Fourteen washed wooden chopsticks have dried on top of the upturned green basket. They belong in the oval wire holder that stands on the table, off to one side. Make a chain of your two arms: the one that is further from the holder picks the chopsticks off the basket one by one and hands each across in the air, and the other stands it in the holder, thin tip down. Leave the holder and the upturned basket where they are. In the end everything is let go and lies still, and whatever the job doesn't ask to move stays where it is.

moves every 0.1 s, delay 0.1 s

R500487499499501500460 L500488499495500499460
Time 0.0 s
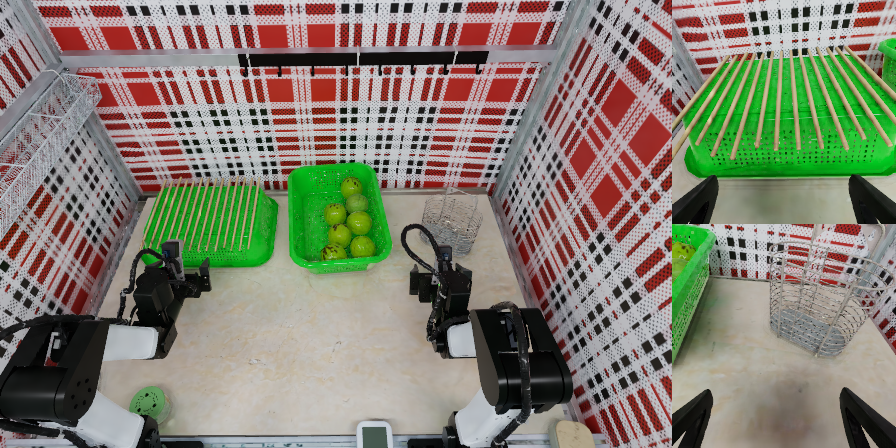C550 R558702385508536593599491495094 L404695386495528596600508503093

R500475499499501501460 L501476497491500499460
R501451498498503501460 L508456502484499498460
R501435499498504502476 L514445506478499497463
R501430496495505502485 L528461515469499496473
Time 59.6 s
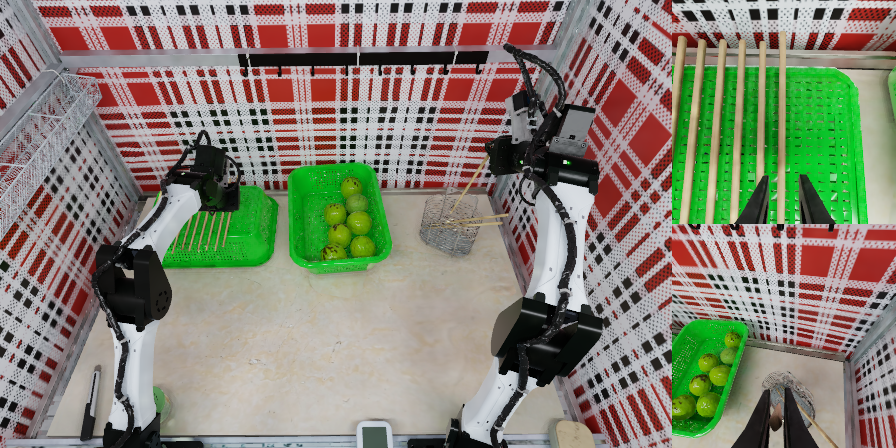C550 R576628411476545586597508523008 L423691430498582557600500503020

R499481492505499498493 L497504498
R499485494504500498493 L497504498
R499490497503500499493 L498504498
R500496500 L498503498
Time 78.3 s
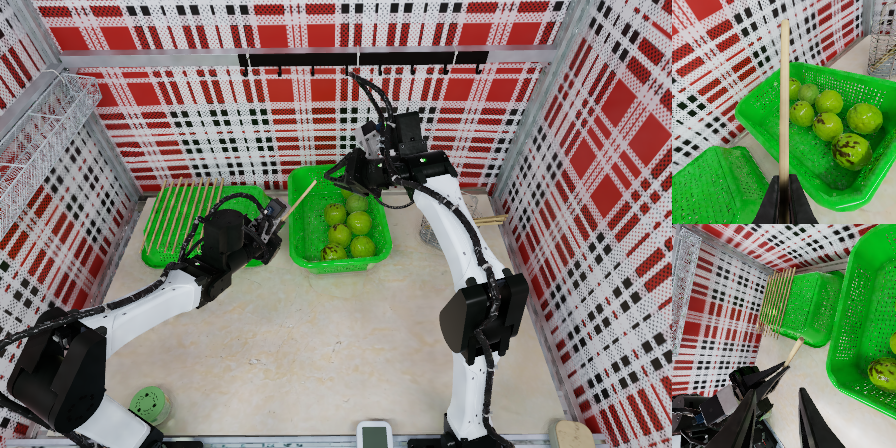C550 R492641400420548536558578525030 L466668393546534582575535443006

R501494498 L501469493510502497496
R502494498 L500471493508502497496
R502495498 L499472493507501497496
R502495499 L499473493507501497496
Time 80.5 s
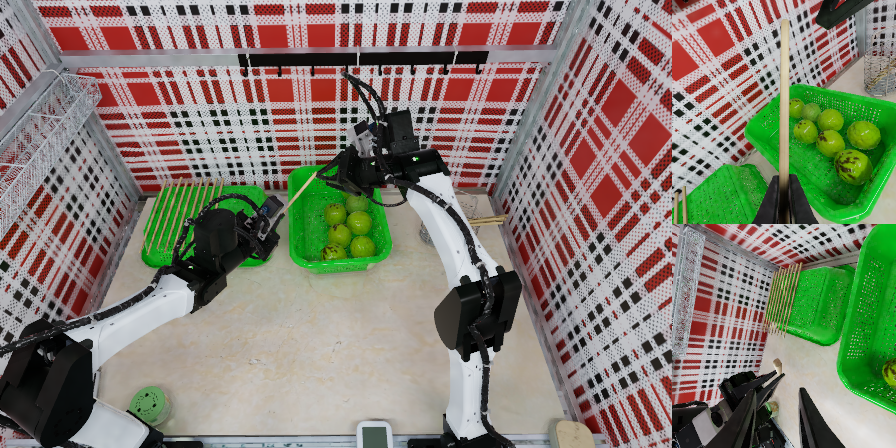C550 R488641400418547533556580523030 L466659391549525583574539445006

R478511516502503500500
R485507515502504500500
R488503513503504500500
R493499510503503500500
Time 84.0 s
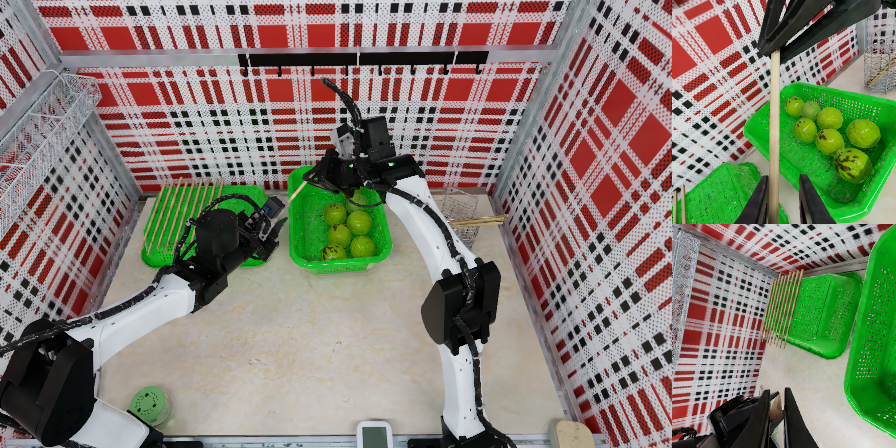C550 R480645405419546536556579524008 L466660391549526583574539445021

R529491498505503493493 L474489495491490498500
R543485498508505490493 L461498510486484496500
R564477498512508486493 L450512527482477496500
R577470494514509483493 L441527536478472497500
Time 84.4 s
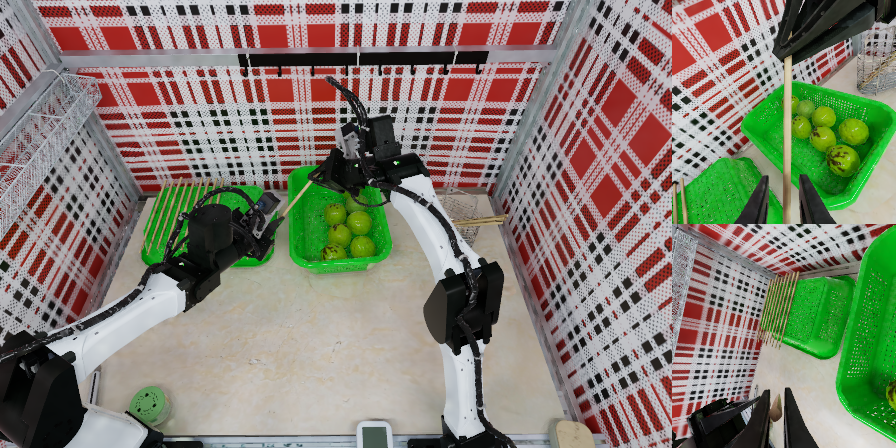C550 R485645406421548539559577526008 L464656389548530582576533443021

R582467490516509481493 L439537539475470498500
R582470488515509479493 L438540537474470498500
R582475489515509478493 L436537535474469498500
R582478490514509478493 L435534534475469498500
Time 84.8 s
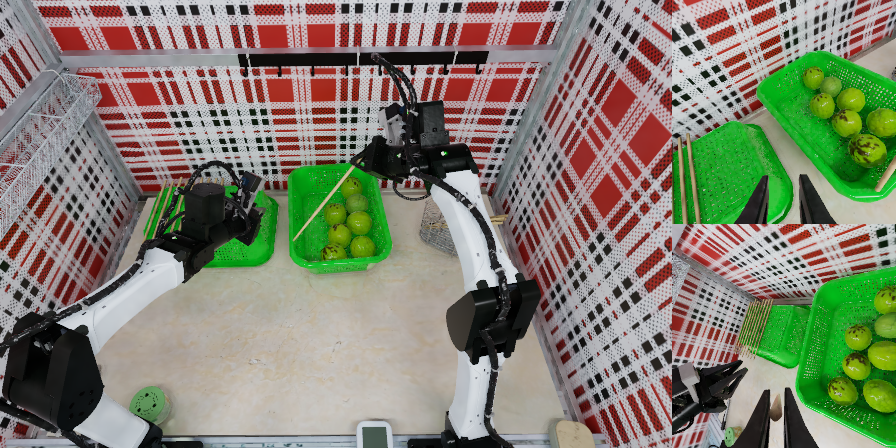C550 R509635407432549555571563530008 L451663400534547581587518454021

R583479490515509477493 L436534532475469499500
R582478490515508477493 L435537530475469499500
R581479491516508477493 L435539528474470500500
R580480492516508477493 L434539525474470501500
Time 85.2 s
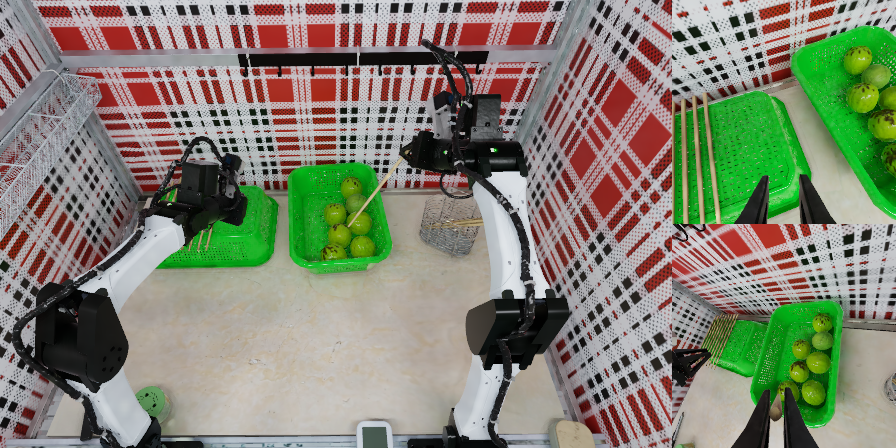C550 R535629409448551569584545530008 L437670413519564575596504472021

R579484493516508477493 L437540521477473502500
R577487495516508477493 L441541516479475503500
R568491497514507479493 L446544512483480504500
R560492499513506481493 L450545513487483504500
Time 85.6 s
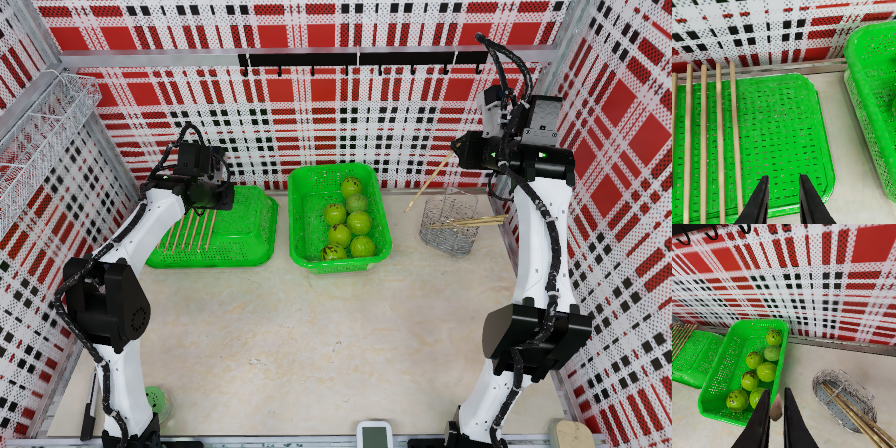C550 R560626409464547581593525527008 L425678423509577563599497490021

R544491499510504484493 L456541510491487505500
R532490497509503487493 L461534510494490505500
R517490495506501491493 L469521506497491505500
R509493494503501493493 L474510505499492505500
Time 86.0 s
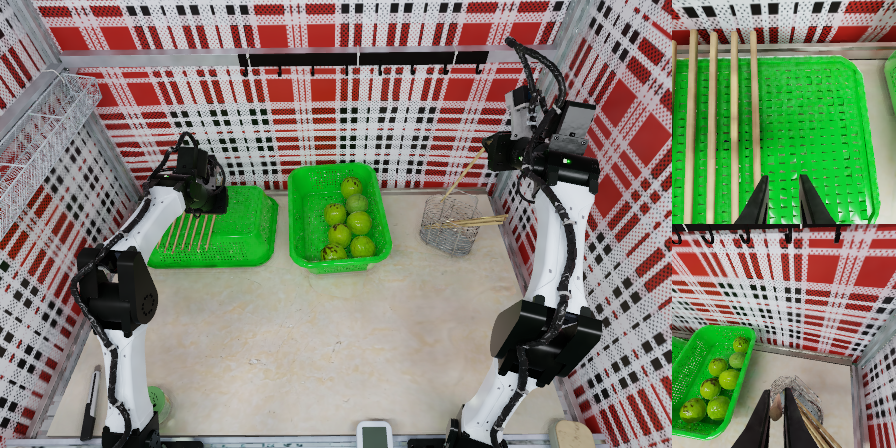C550 R574625411474542587597510524008 L417690426505583556600497497021

R504494492501500495493 L477504503500493505500
R503495492501501496493 L478503503500493505500
R503495492501501497493 L478504503500493505500
R503495491 L478504503500493505500
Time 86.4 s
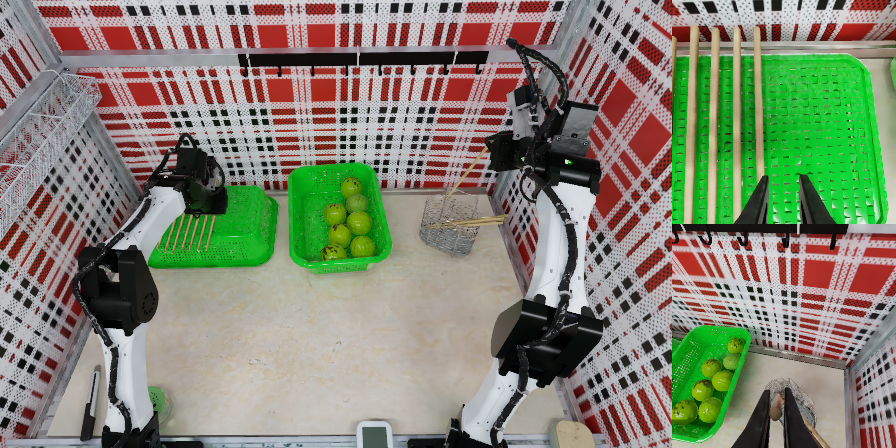C550 R575625412475541588597507525008 L417691426504583556600497497021

R502495492 L480505502500494505500
R502496493 L484504502500495504500
R502500496 L491503501500497503500
R502504498 L496503501
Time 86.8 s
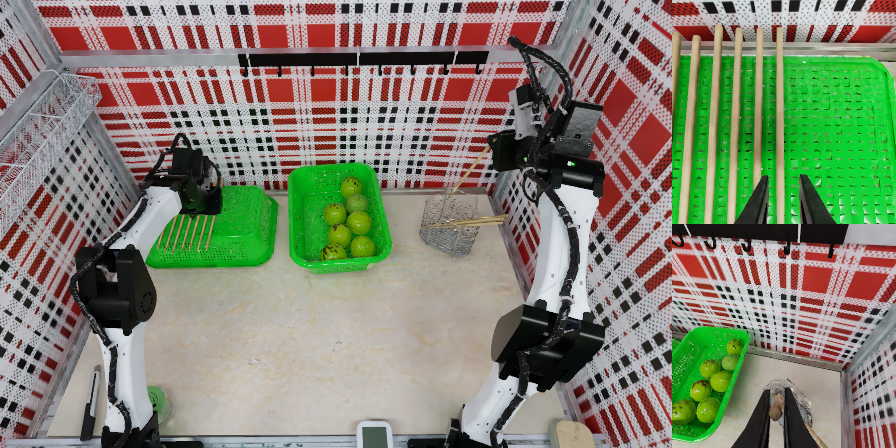C550 R575622410476539589597504525008 L412691427499583556600500502021

R502507500497501501493
R501507500497501501493
R500505501
R500504501
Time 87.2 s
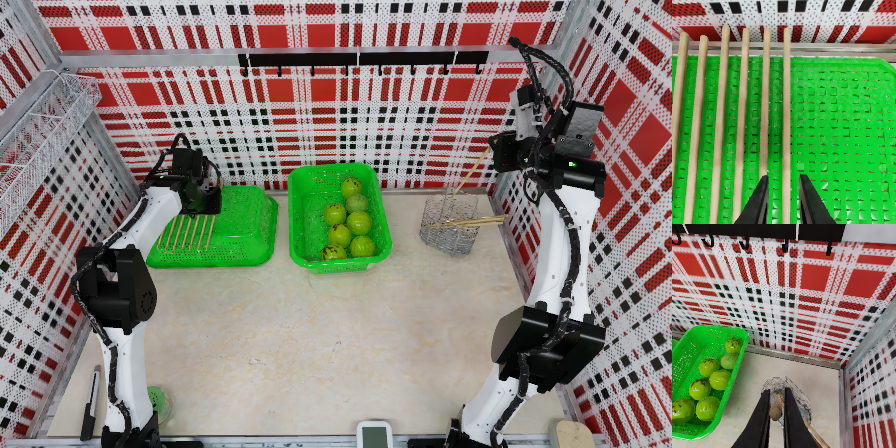C550 R576623409477541588597504524008 L411691427498583556600501503021

R500502502 L501501499
R500501502 L502502499
R500501502 L502501499
R500501502 L501501499
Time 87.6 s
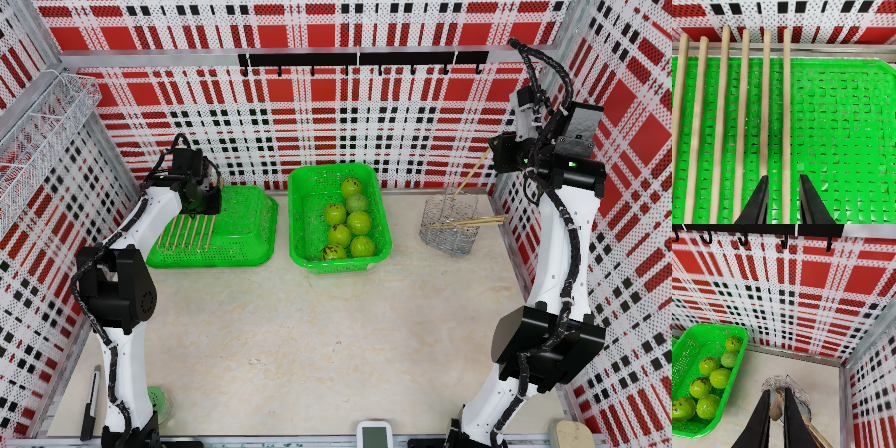C550 R576623409477542588597505523008 L411691427498583556600501503021

R500500502 L501501499
R500500502 L501501499
R500500502 L501501499
R500500502 L501501499
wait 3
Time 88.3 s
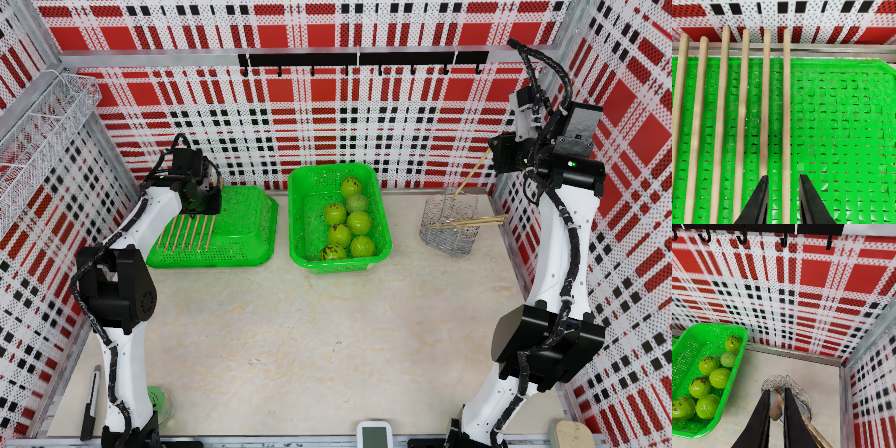C550 R576624409477542588597505523008 L411691427498583556600501503021

hold
hold
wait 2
R499510504 L501507502
R499520508500499502493 L501512506
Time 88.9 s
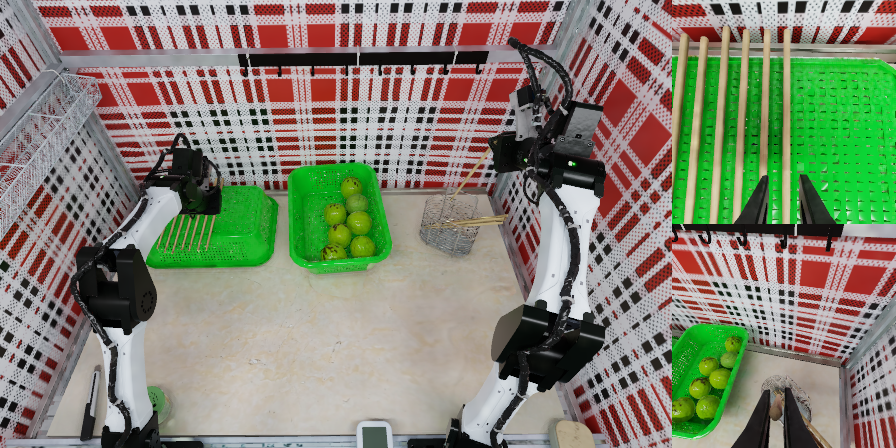C550 R576623409477542588597505523008 L411691427498583556600501503021

R500537513499499504493 L502516509
R499545516498499505493 L501517511
R498544518499499505493 L501512513
R497541520501498505493 L501505514
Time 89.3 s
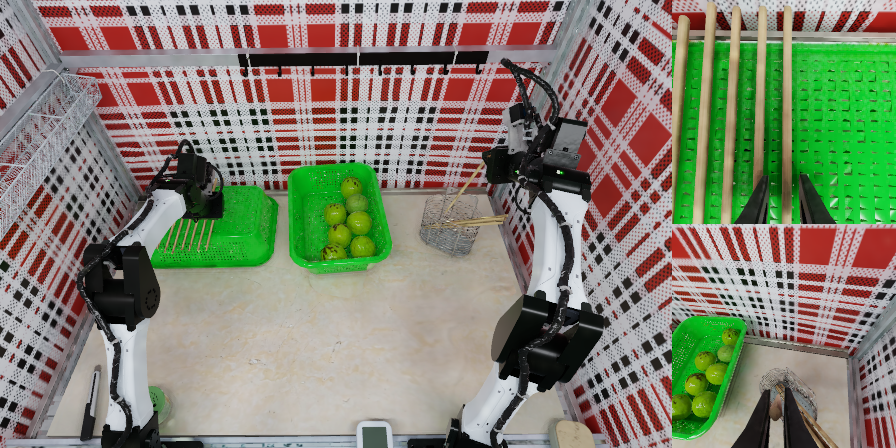C550 R577637413476546586597510522008 L411698428497584554600501503021

R496540521501498505493 L501502513
R495541520500497505493 L500504511
R494535517500497504493 L500504508
R494530515501497504493 L500504505
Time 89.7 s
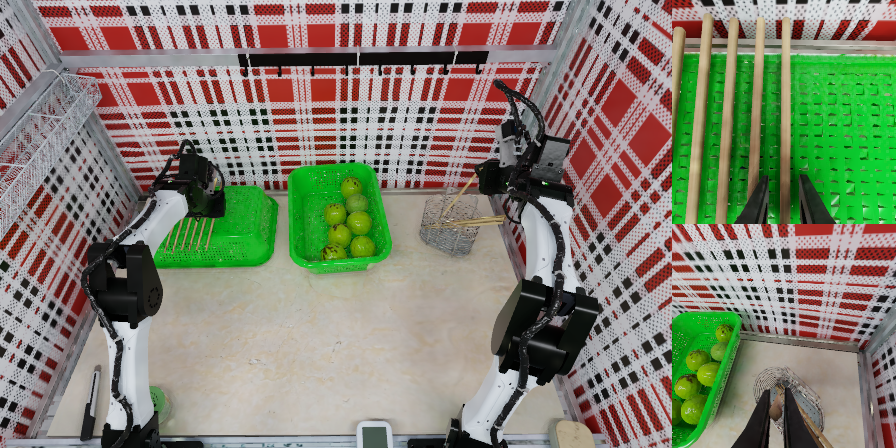C550 R578651418474547584596516521008 L411699431498583556600501503021

R493524512501497503493 L500504503
R493522510501497503493 L500504502
R493516507501497502523 L500504502499500500480
R493511504500498501523 L500504502499500500480
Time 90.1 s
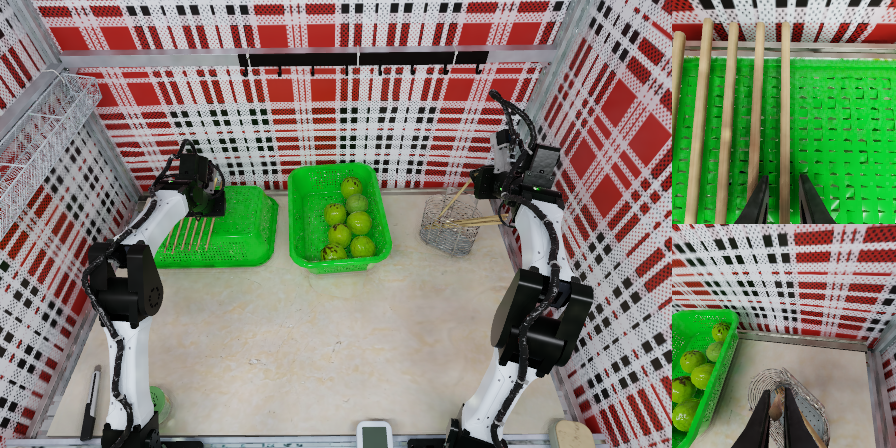C550 R578658422472546584596519522010 L411699432498582557600501503014

R494507502500498501518 L500504501499500500494
R493505501 L500504499
R494506500 L500504499
R494506500 L500504499
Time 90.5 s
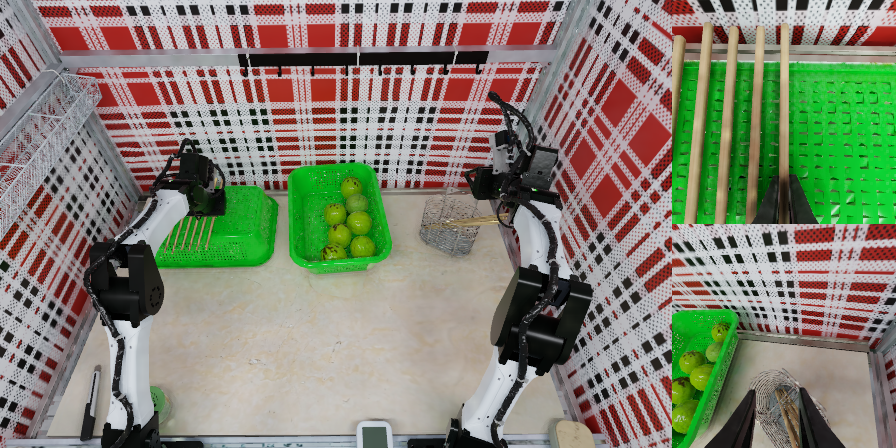C550 R577658422472546584596519522030 L411699432498582557600501503006

R495491498 L500493498500500500496
R497475495 L501482497502500500496
R477468489495496505500 L509466490507503501496
R456466484492493509500 L517449483513507502496
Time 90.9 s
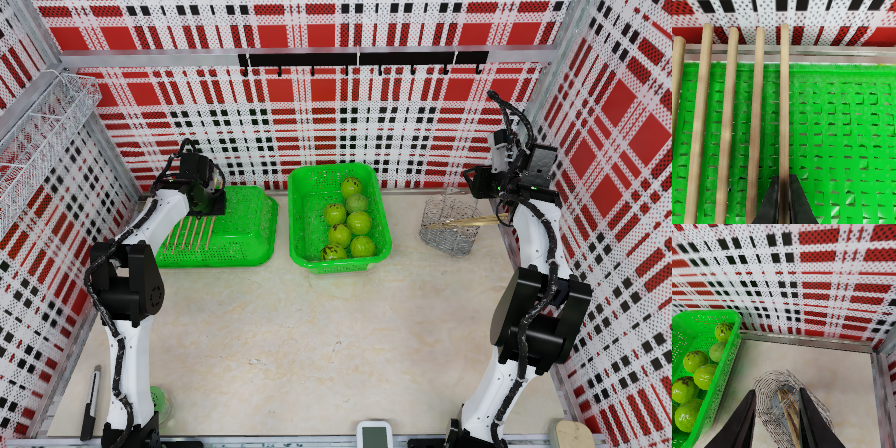C550 R576656422470546584595519523030 L411699432498582557600501503006

R434478478486491514500 L532442471519513503496
R424485473483490516500 L546434469525519503496
R425485470482491517500 L554426473532522503496
R428480468483492517500 L555422479536523503496
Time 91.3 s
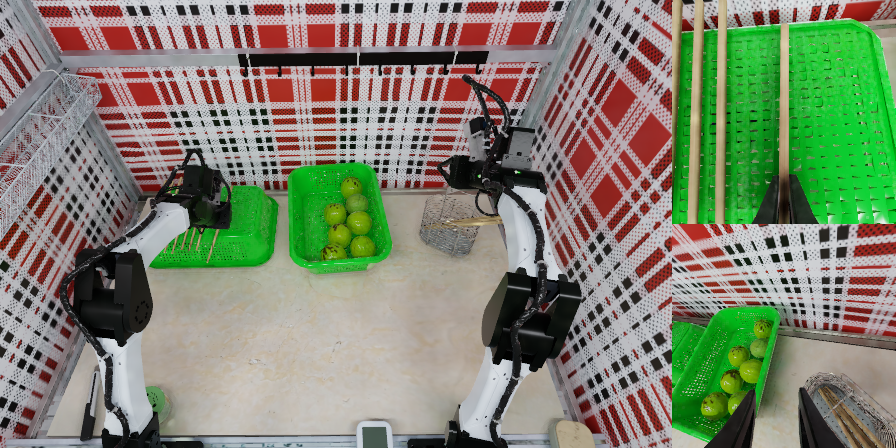C550 R556651419456551574589533530030 L420696420502580560600504492006

R430477468484493516500 L553423480537524502496
R430476469485493516500 L552426479536524502496
R430476469485493516500 L553427477536524502496
R431476470484493517500 L554427474536524502496
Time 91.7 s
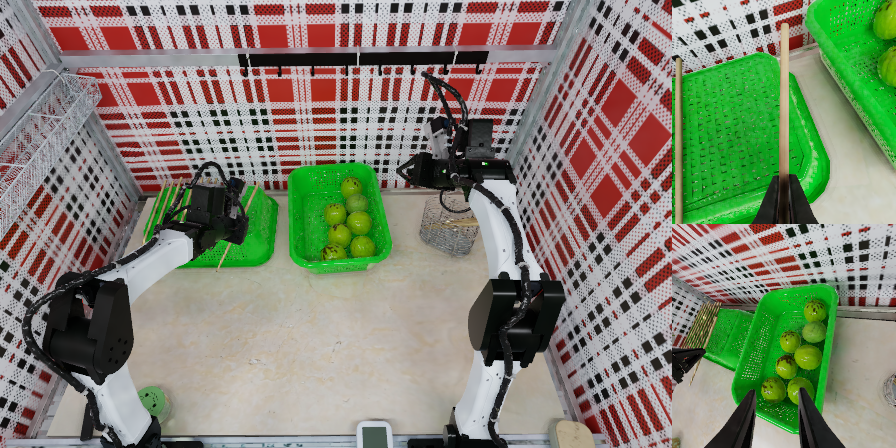C550 R531648413441554561580551532030 L437686409516565574595511470006

R432478471483493517500 L554427471536524501496
R432481474483493517500 L553427469535524501496
R437488478482494515500 L549429470534522500496
R443493480482494514500 L545431471532520499496
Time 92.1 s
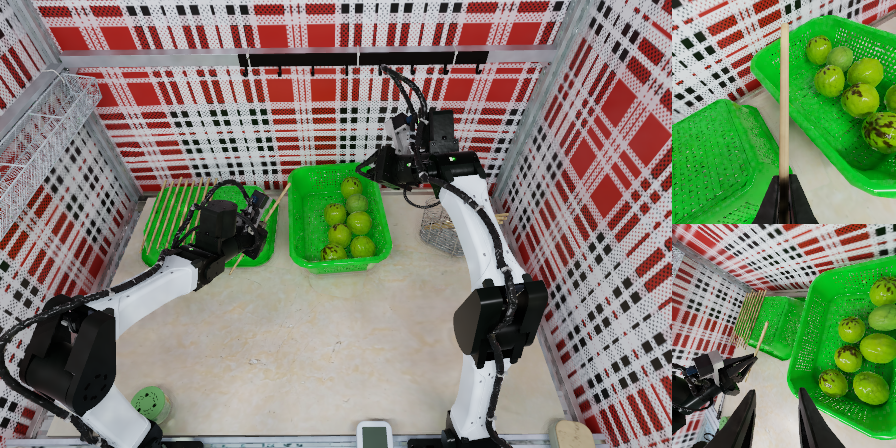C550 R507641405427550547567567532030 L454677399533549581584524451006

R458495485485496511500 L534439476528516498496
R471494488489498508500 L525445481524513498496
R486492493493500505500 L513452488519508497496
R495492496497501503500 L506457492515505496496
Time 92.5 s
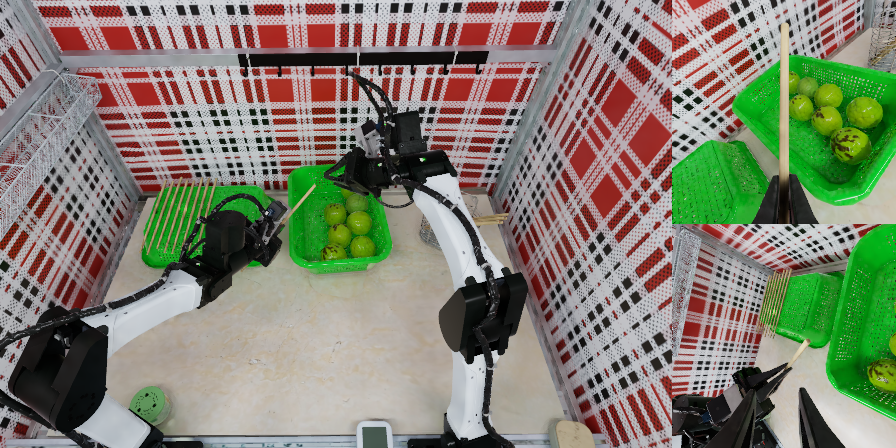C550 R492641400420548536558578525030 L465670393545537581575534443006

R500492498 L502460493513503496496
R502494498 L501462493512502496496
R501494498 L501463493511502496496
R501494498 L501463493511502495496
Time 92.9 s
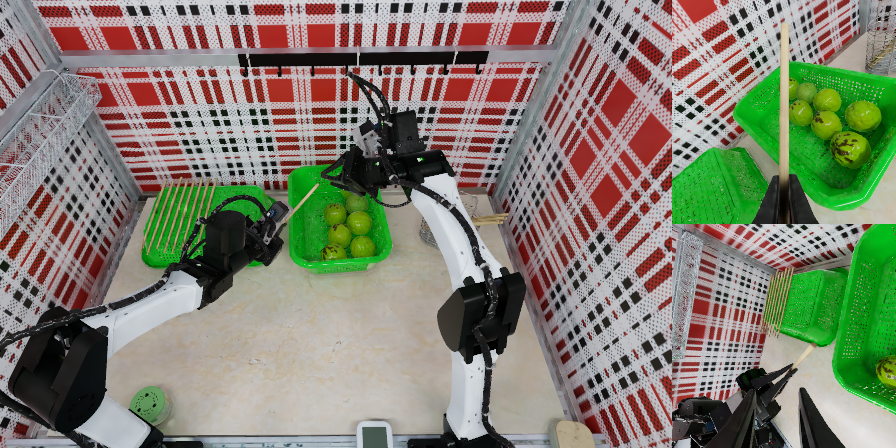C550 R491640400419548535557579522030 L466669393546535582573536443006

R501494498 L500466494510502495496
R501494498 L500476496507501496496
R501495498 L501490498503501499496
R502496498
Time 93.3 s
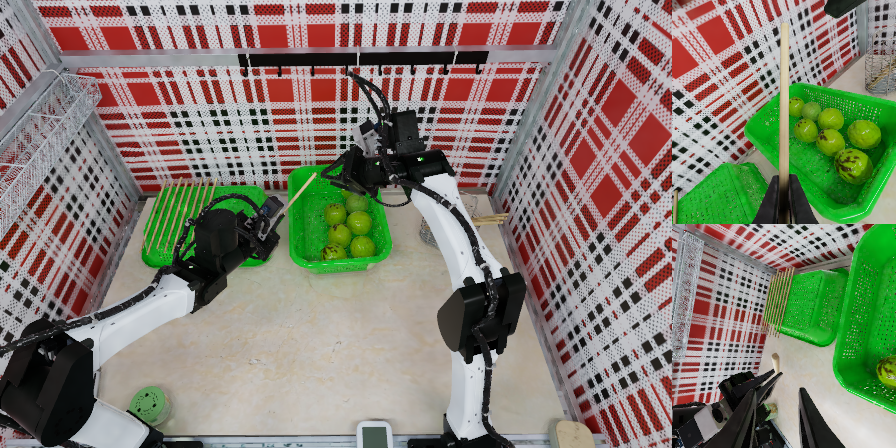C550 R491640400419547536556579522030 L466659391549524584574539445006

R502497498 L500505500
R501497498 L500505500
R501497499 L500505501
R501497499 L500505501
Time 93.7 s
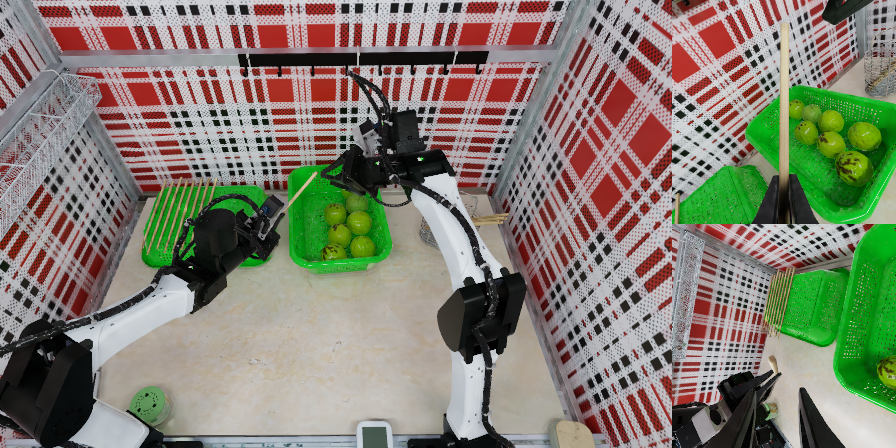C550 R491640400419547535556580522030 L466658391549524584574539445006

R501497499 L500505501
L499505501
L500504501
L500503501
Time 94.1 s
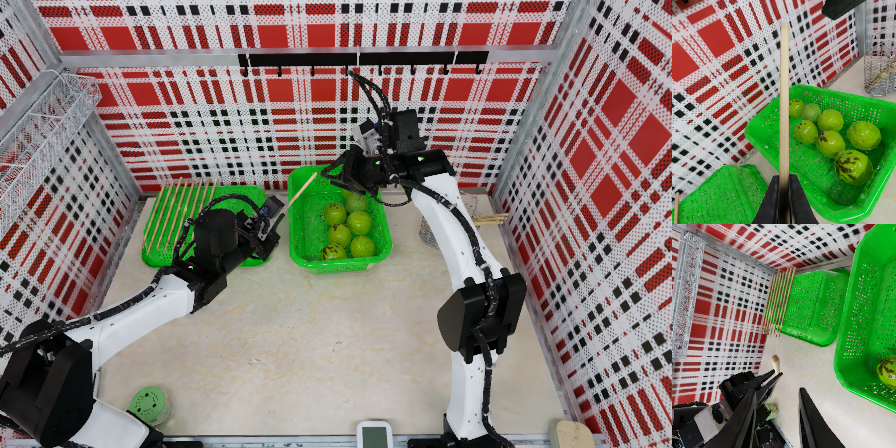C550 R491640400419547535556580522030 L466659391549524583574539445006

L500502501
hold
hold
hold
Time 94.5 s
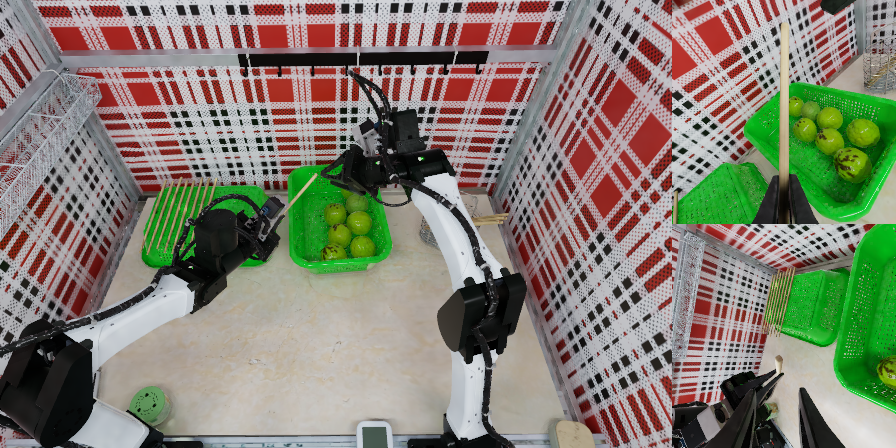C550 R491640400419547535556580522030 L466659391549525583573539445006

hold
hold
L500498501
L500498501
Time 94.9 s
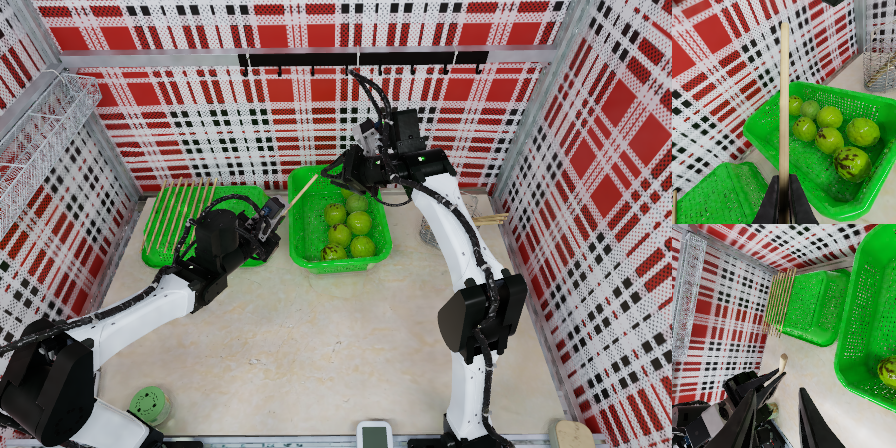C550 R492639399419547536556579523030 L466660391549526583573539444006

L500498501
L500498501
L500497501
L500497500
R493507503 L500497500
R486513506499500501500
R478518509
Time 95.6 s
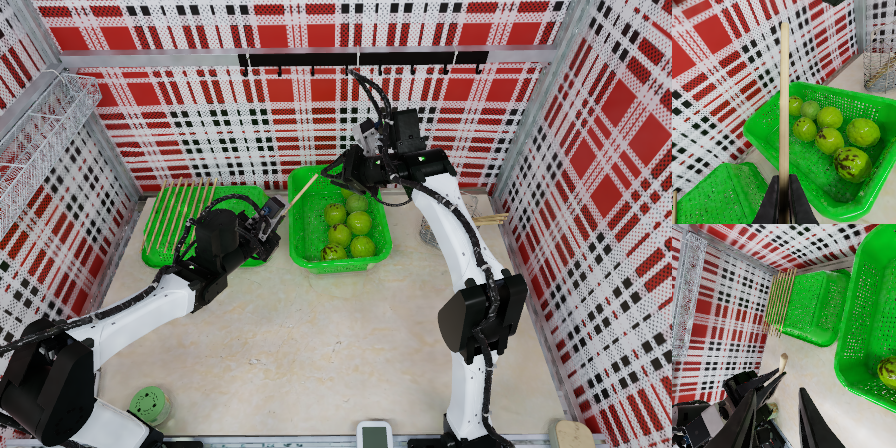C550 R491639399419547536556579523030 L466660391549526583573539444006

R472523513
R472523516
R474527521
R480530522496503500500
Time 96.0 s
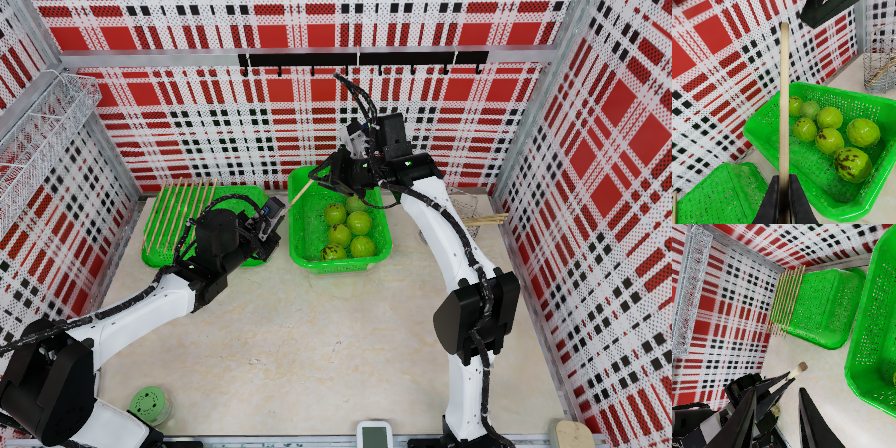C550 R484640399417545534554580526030 L466660391549526583573539445006

R484529521496503499500
R489522517497503500500
R492514514
R493510512
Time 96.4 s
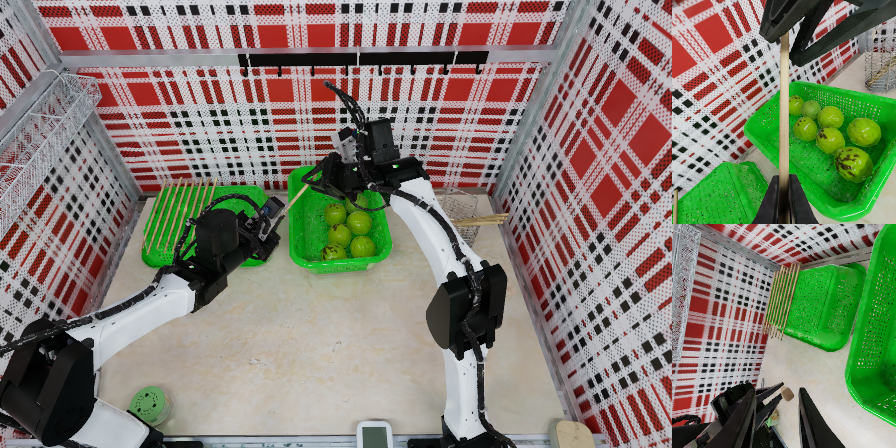C550 R481645402418546534555580524030 L466660391549526583574539445006

R494510511
R494511511
R495512510498502499470
R495511509498502499470
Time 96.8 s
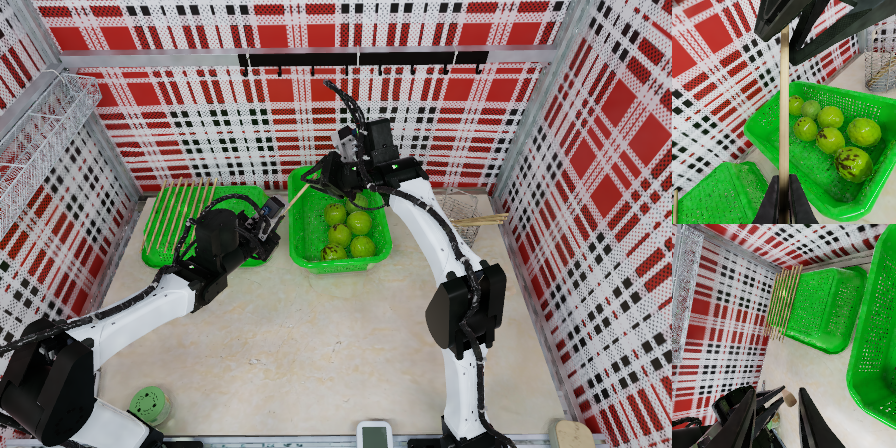C550 R480645403418546535555580524021 L466660391548526584574539445006

R496507505499500500488
R497503502500500500493 L503499498
R498503502500500500493 L504499498
R498503502500500500493 L504499498
R498502502 L504499498
R498502502 L504498498
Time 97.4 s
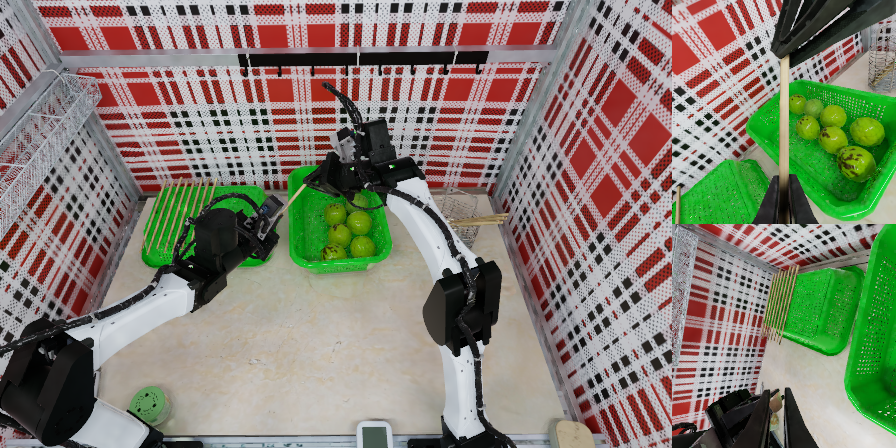C550 R480647404418546534555580523008 L465660392547526584575539446006

R498502501 L504498498
R499501501 L504498498
L504498498
L504498498
L504498498
L504498498
L504498498
L504498498
L504498498
L504498498
L504498498
L504498498501502499516
L504498498501502499516
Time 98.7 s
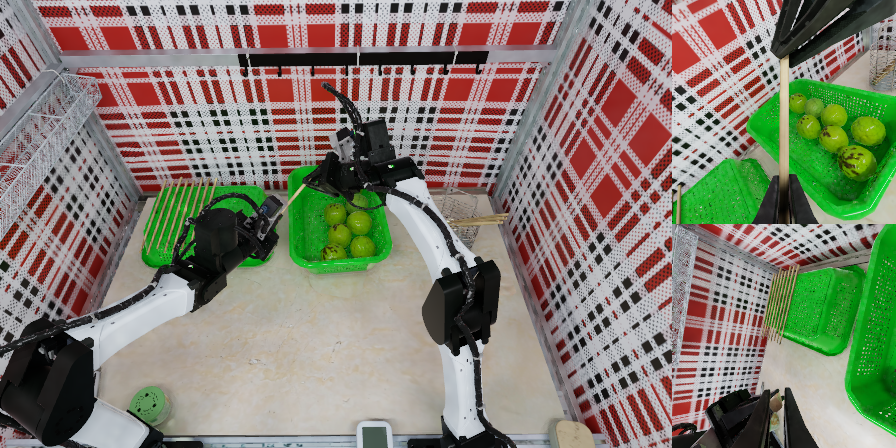C550 R479647404418546534555581523008 L465660392547526584575539446007

L503499498501501499512
R503496498 L490506504498495501500
R507492497 L477510512496489503500
R508491497 L476512512496489503500
